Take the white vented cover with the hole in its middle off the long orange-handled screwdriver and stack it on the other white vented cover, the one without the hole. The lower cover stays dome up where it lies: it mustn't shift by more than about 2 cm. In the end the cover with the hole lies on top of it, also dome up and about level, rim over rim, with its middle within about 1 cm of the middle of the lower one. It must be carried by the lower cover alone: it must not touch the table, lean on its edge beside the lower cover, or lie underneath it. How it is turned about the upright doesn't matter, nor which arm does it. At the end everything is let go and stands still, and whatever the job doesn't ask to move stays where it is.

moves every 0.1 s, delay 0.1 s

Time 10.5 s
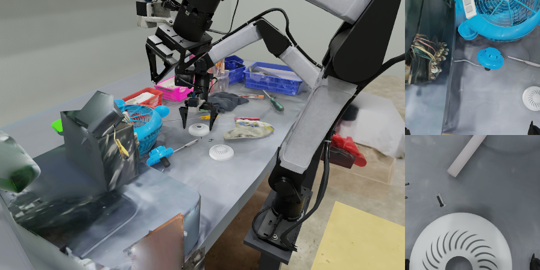C531 R490622461488584448402499522092 L477544383458587524551501586092

R507503497
R507503497
R507503498
R508503498
R507503499
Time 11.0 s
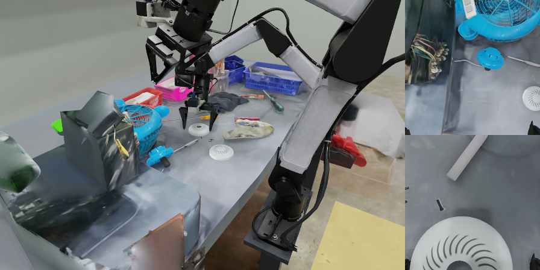C531 R490622460487584447403499522092 L477544383458587524551501586092

R506503499
R505503500
R504503501
R503503501
R502503502
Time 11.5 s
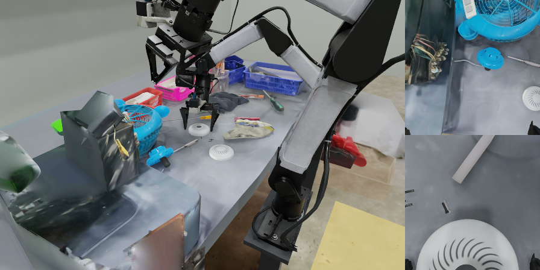C531 R491622459487584447403499522092 L477544383458587524551501586092

R502502502
R502502502501500499471
R501502502501500499471
R501502501500500499487
R501502501500500499489
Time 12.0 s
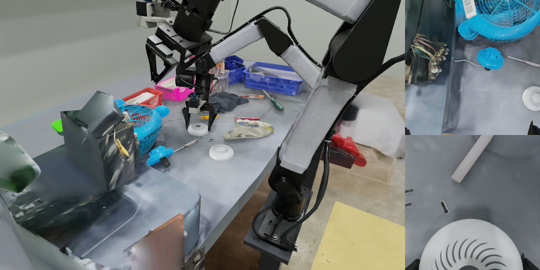C531 R491622459487585448403499523076 L477544383458587524551501586092

R501502501500500499489
R501502501500500499489
R501495501
R501488501
R500474500500507501490
R497460498500514503490
R501449492500520504490
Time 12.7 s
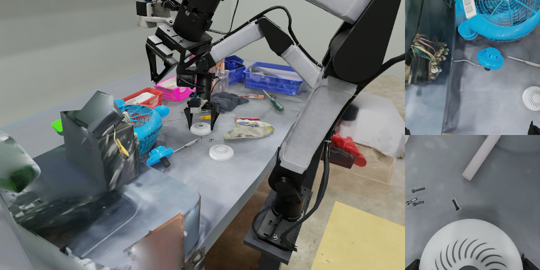C531 R494621460491586449404505526076 L477544383458588524551501586092

R499440485499523507490
R506444477498525506490
R513454473497527505490
R519468470496528503490
R522476469496529502490
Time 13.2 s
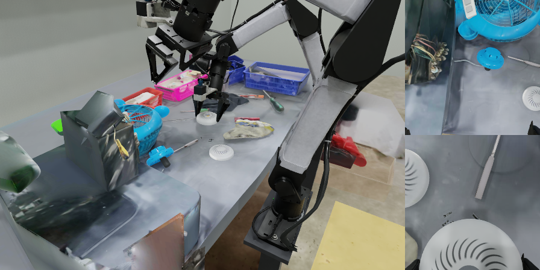C531 R500607453474587457414500552076 L477544383458588524551501586092

R523483469496529502490
R523487470496529502490
R512488482496522502490
R508491486497521502490
R505493486497520504490
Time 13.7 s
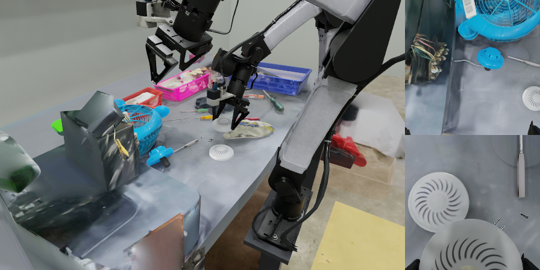C531 R512606441465587467432500573076 L477544383458588524551501586092

R508493483497518504490
R502489488497513505490
R498489492497512506490
R496490492497511506490
R498491490496509506490
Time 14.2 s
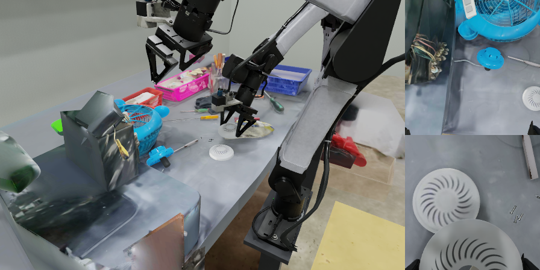C531 R517610437459588476448499586076 L477544383458588524551501586092

R496490491496508506490
R496489492496507506490
R495488491497506506490
R495488491497506506490
R494488490496505507490
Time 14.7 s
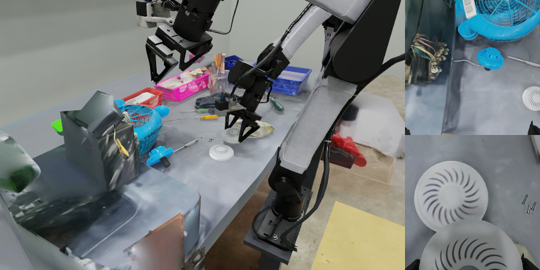C531 R520613434458588481457499590076 L477544383458588524551501586092

R493486492496504507490
R492485494496502506490
R490483495496501506490
R490483494496500506490
R490482494496499506490
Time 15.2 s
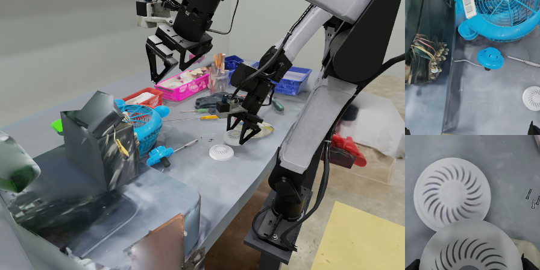C531 R521614434457588483461499592076 L477544383458588524551501586092

R490482494497499506490
R491484494497499506490
R493489495498499504490
R495493496498499502490
R496496497
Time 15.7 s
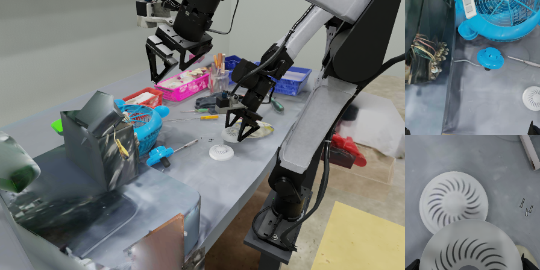C531 R519611433453586481461499592076 L477544383458588524551501586092

R497496497
R497496497
R497497498
R498498499
hold
hold
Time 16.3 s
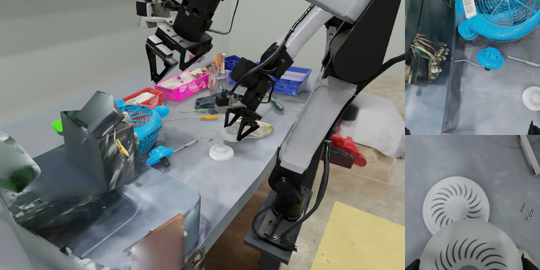C531 R518610432452585480461500592076 L477544383458588524551501586092

hold
R492502493
R485503487
R480509481
R484517483502501497490
R489519488502502497490
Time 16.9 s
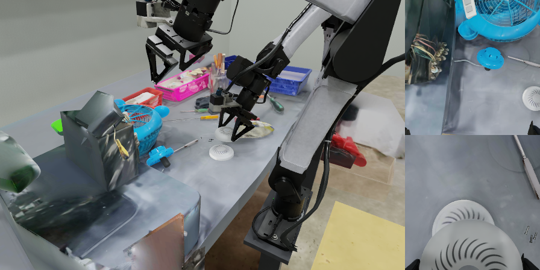C531 R513608427450584478459500591076 L477544383458588524551501586092

R493520494502502497490
R495521497502502498490
R497523499503502498490
R499523500503502497490
R500522500503501497490
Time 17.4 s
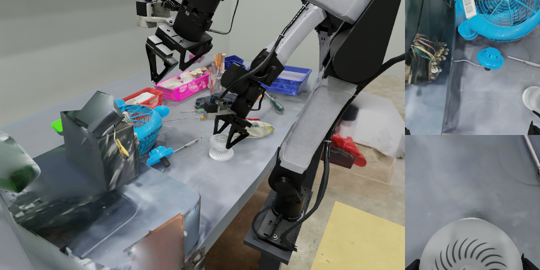C531 R509612424450584477460501591076 L477544383458588524551501586092

R500519501503501497490
R501519501503501498490
R501519502503501498490
R503519502503501497490
R505519504503501496490
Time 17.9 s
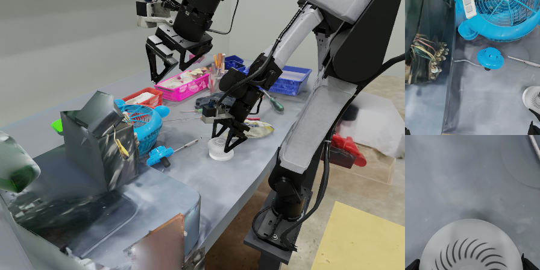C531 R508615423450583477460501591076 L477544383458588524551501586092

R505517504503501497490
R505515504503501497490
R506516504503501497490
R506516504503502496490
R506515504503501497490
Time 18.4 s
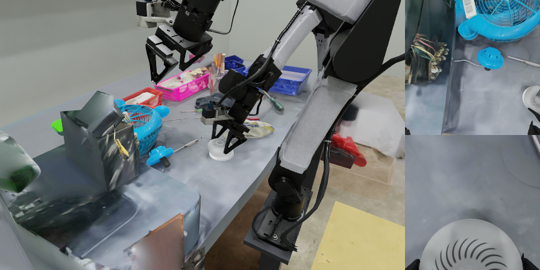C531 R508616423450584477460501592076 L477544383458588524551501586092

R505511503502501498490
R504507503
R504505502
R504504502
R502503501
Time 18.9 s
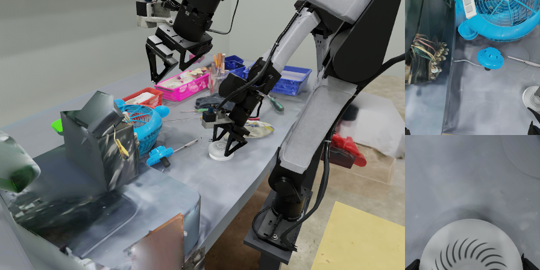C531 R509619424451585479461500592076 L477544383458588524551501586092

R501502500
hold
hold
R501500500500500499518
R501500500500500499518
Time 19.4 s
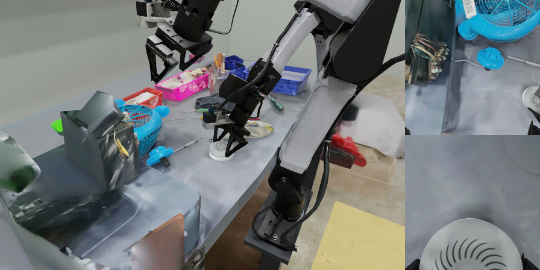C531 R509619424452585480461500592078 L477544383458588524551501586092

R500500500500500500512
hold
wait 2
R503491501
R506482503
R511466505
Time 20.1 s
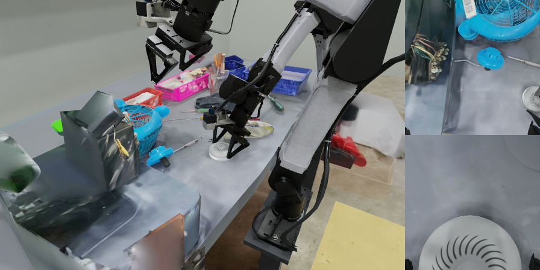C531 R510620424454586481461500592092 L477544383458588524551501586092

R512447505498500504500
R514437505498500506500
R516438506497500506500
R509456504498500505500
R500472501498500505500
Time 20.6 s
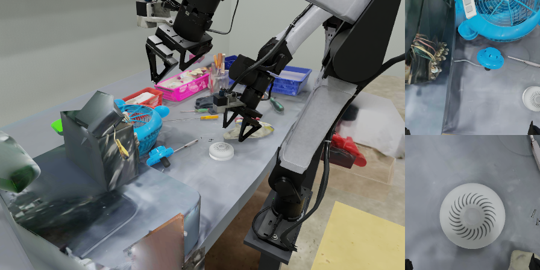C531 R518605427455588481461500592092 L477544383458588524551501586092

R497484499498500504500
R496486499498500504500
R496486499498500504500
R496487499498500504500
R496487499499500504500
R497489499499500503500
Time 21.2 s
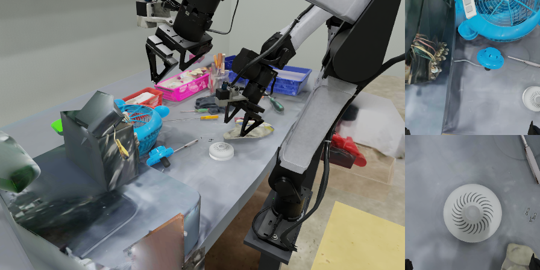C531 R519602428454587481461500592092 L477544383458588524551501586092

R497493499
R497496499
R498497499
R498497499
R498497499
R498497499
R498498500
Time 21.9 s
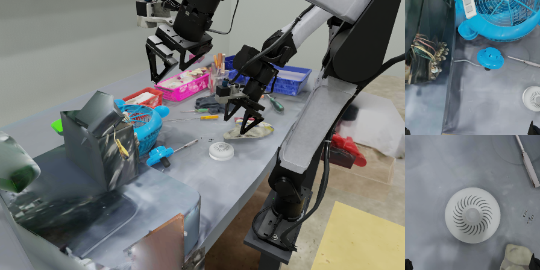C531 R519600427452586480461500592092 L477544383458588524551501586092

hold
hold
hold
hold
hold
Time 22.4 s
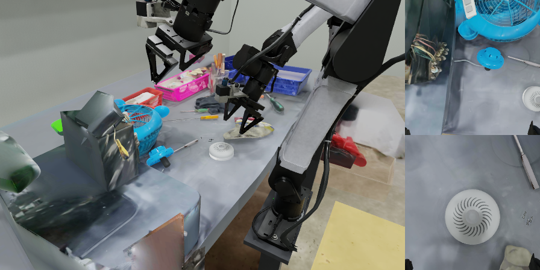C531 R518600427452585480461500592092 L477544383458588524551501586092

hold
hold
hold
hold
hold
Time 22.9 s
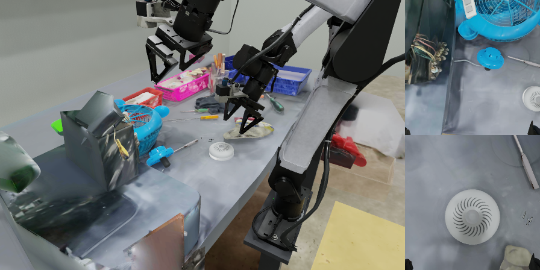C531 R518600427452585480461500592092 L477544383458588524551501586092

hold
hold
hold
hold
hold
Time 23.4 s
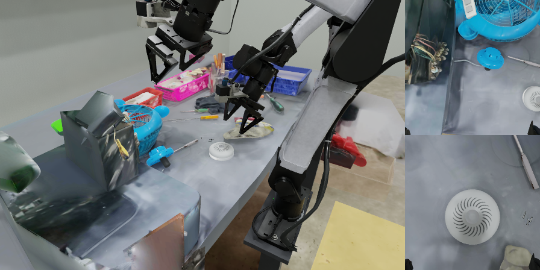C531 R518600427452585480461500592092 L477544383458588524551501586092

done
